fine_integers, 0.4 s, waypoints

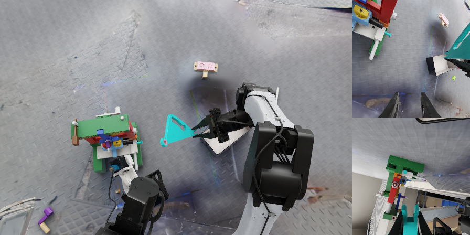R 366 -187 153, 14 82 -56, -97 0 -24, 19. L 264 -28 207, 58 -33 -75, 12 -87 48, 32. Camera 165 -64 875, 34 -10 -93, -29 -96 0
36569,-18743,15333,-16767,14793,6242,1945,26441,-2791,20703,25596,3686,7782,3172

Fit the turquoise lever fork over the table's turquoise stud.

35900,-18043,16569,-15675,15138,7277,0,29097,-6410,24349,22791,3963,12889,3272
